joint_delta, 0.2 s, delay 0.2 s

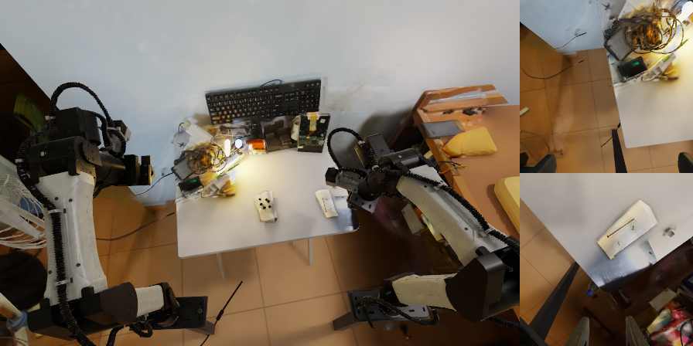R joints 15 78 68 -69 -5 -45, 251 -228 154, 17 13 -98, 86 -50 8, 30. L joints 13 77 98 -84 7 11, 275 355 301, 47 -1 -88, 1 -100 2, 94. Camera -106 37 848, 56 0 -83, -3 -100 -2

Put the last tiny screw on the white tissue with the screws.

R498478498454474545501
